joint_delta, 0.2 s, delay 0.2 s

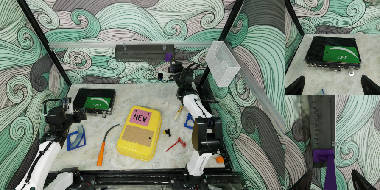R joints 3 103 83 24 -13 -91, 567 -232 368, 96 28 5, -6 1 100, 64. L joints 6 53 39 -10 5 2, 338 324 228, 91 1 -42, 0 -100 -1, 91. Camera -126 -55 908, 64 0 -77, -1 -100 0

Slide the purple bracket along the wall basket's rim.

R500502500499513504499
